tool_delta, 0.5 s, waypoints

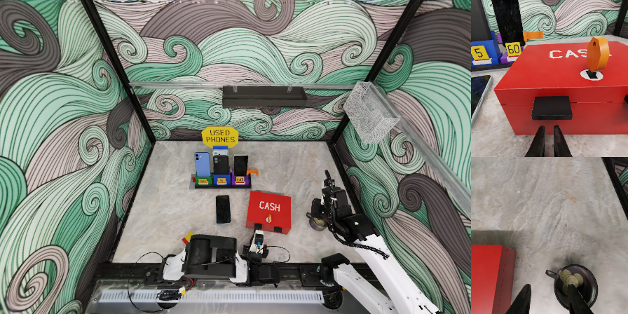R 346 724 350, 9 74 66, 99 1 -15, 36. L 98 849 276, 15 14 98, 99 4 -16, 11. Camera 894, 1 77 64, 100 -1 0

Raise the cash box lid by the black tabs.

R500500500500500500499 L515501503498495500499
